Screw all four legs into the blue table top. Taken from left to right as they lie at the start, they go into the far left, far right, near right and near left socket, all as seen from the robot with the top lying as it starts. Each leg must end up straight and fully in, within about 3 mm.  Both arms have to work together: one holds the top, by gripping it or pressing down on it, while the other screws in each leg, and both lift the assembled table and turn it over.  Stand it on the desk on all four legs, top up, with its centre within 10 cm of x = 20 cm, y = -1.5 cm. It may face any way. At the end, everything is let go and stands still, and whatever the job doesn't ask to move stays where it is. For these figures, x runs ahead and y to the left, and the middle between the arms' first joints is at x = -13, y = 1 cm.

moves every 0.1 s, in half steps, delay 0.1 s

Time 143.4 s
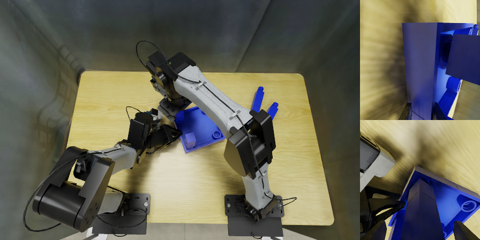C570 R498667316504600499561498579074 L500689301574558532555419520023

R500498502494338499500 L489524489493498509500
R498498500496382502476 L489524489493496509500
R498496496498428502476 L491522489493498507500
R498496496498464502460 L489522489493498507500
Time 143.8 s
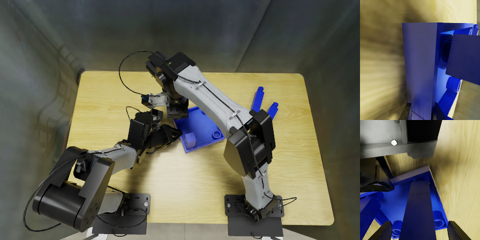C570 R499667316505600500497501600056 L500689301574558532555419520023

R501498494498482502460 L489522489493498507500
R500498496498490502466 L491522489493498507500
R500496496498494502472 L491522489493498509500
R498496496500498502472 L489522489493496509500
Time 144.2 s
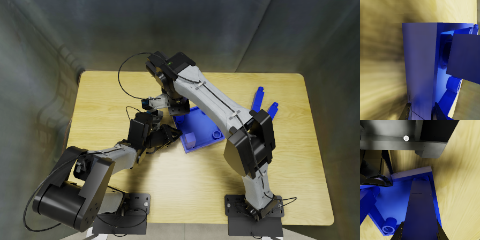C570 R499667316505600500486501599029 L500689301574558532555419520023

R498498496500498502472 L489522489495496508500
R500504496 L489522491495498508500
R500510496 L489524489493498509500
R503516494 L489526487493498509500
R503520494 L491522489493498507500
R503522492 L489522489493496507500
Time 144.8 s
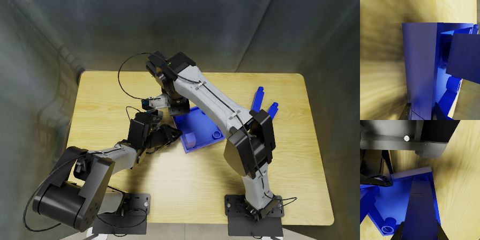C570 R499667316505600500486501599029 L500689301574558532555419520023

R503522492498542502490 L489522489493498507500
R503522494500584502490 L489524489493498509500
R501522494500620502490 L491522489493498507500
R501520494500638502490 L489522489493496507500
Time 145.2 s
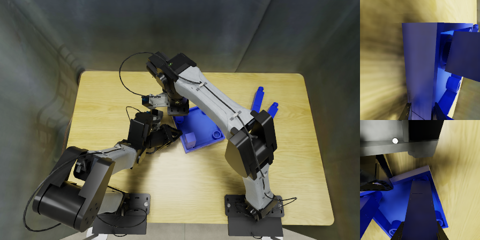C570 R499667316504600500506499600029 L500689301574558532555419520023

R501520494502648502490 L489522489493498507500
R499520494502652502490 L489522489493498509500
R500522496502628502490 L489522489493498509500
R502526496500604502490 L491522491495498508500
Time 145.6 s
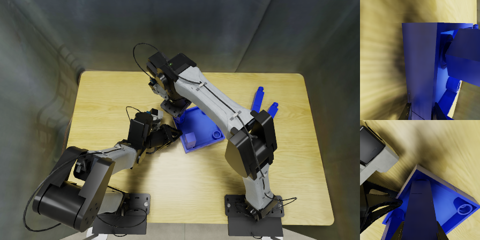C570 R499667316504600500567498574029 L500689301574558532555419520023

R502526496500590500490 L491522491495496508500
R502526496500588500490 L489522489493496509500
R502526496500588500490 L489526487493496509500
R502524496500588500490 L489522489493498507500
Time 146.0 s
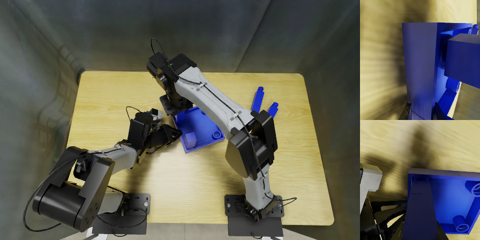C570 R499668316503600500593497537029 L500689301574558532555419520023

R502522496500588500490 L489524489493498509500
R502522498500588498490 L489522489493496509500
R504520498502608498490 L489522489493498507500
R504518498502628498490 L489522489493498507500
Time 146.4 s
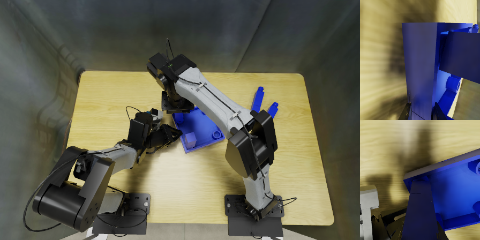C570 R499668316502600500600498496029 L500689301574558532555419520023

R506518499502644498490 L491522489493496507500
R506516499502652498490 L491522489493498507500
R506518499502656498490 L489524489493496509500
R506518497502658498490 L489522489493498507500
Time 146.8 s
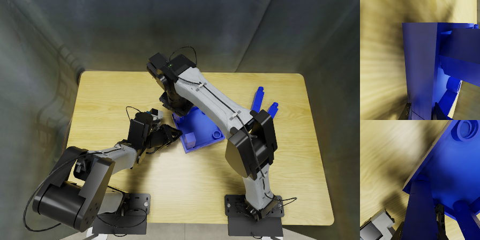C570 R498668316502600500577499436029 L500689301574558532555419520023

R506518497500616498490 L489522489493496507500
R506518497500574498490 L491522489495498508500
R508518497498540496490 L489522489493498507500
R509518495498524496490 L489524489493496509500
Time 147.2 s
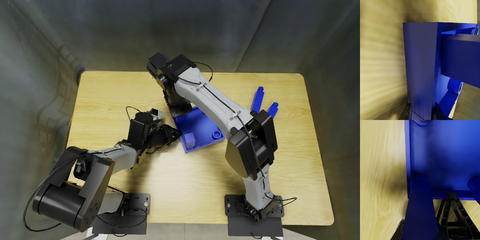C570 R498668316502600501536500407029 L500689301574558532555419521023

R506518497498516496490 L489522489493496509500
R507518495498516496490 L489522489493496507500
R508518497498516496490 L489522491495496508500
R508518497498516496490 L491522489495498508500
R508518497498516496490 L489524487493498509500
R508518497498516496490 L489524487493496509500
R508518497498516496490 L489522489493496507500
R508516497498514496490 L489522489493496507500
R509518495498514496490 L489524489493496509500
R509508495498514496532 L489524489493496509500
R509500495498514496532 L489522489493496507500
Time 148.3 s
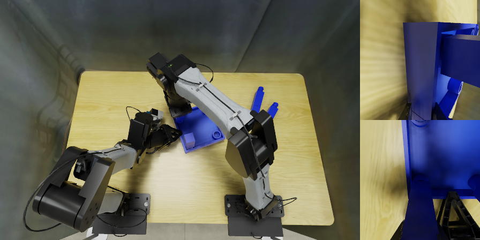C570 R499668316502600501533500406032 L500689301574558532555419520023

R506470497498512498529 L491522491495496508500
R504440498498506498505 L489522489493496507500
R497424506506496499500 L489524487493496509500
R493428511514486497500 L489524489493496509500
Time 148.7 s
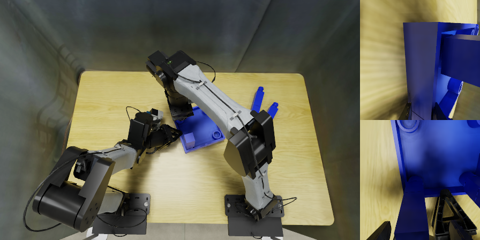C570 R500664315505600498528497404064 L500689301574558532555419520023

R497446510519472490500 L489524489493496509500
R497460506522460482500 L489524489493496507500
R506468505524454478500 L489522491493496507500
R514464505524452476500 L489524489493496509500
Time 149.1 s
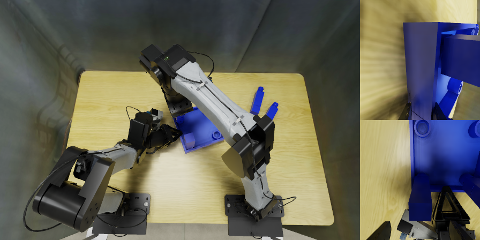C570 R499656316509599507538503407064 L500689301574558532555419520023

R548470501524454478500 L489524489493496509500
R575474493524458480500 L489522489493496507500
R586468488522464484500 L489522489493496507500
R589468491519466486500 L489524489493496509500
